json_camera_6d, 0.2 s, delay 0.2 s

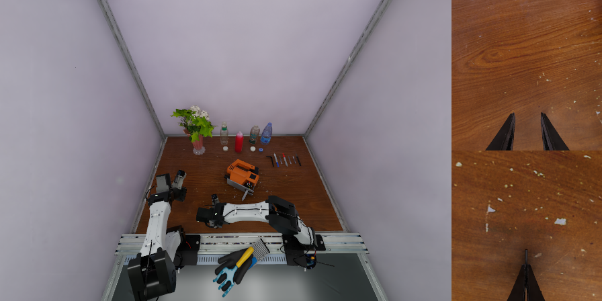R -36 363 829, -4 36 93, 96 -25 13, 2. L -238 217 829, 14 8 99, 97 20 -15, 29. Camera 895, 1 -63 -78
{"right": {"position": [-0.036, 0.363, 0.829], "rotation": [-0.278, -0.902, 0.332, 0.960, -0.246, 0.135], "gripper": 0.002}, "left": {"position": [-0.238, 0.217, 0.829], "rotation": [0.212, -0.976, 0.053, 0.967, 0.202, -0.155], "gripper": 0.029}}

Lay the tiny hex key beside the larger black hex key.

{"right": {"position": [-0.047, 0.343, 0.810], "rotation": [-0.247, -0.919, 0.306, 0.964, -0.200, 0.178], "gripper": 0.000}, "left": {"position": [-0.238, 0.217, 0.829], "rotation": [0.212, -0.976, 0.053, 0.967, 0.201, -0.156], "gripper": 0.030}}
